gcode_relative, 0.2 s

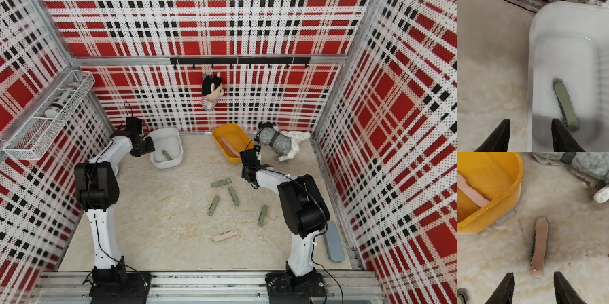R 451 -193 74, 63 -14 -76, -19 -98 2, 42. L 561 325 97, 50 5 -86, 31 -94 13, 42. Camera -120 -73 902, 64 0 -77, 0 -100 0

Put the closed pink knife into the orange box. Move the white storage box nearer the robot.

T1 G91 G1 X-3.0 Y-1.9 Z-10.3 A-0.2 B0.2 C-2.2 S42.5
T2 G91 G1 X0.1 Y0.1 Z0.4 A-0.1 B0.1 C0.0 S42.4
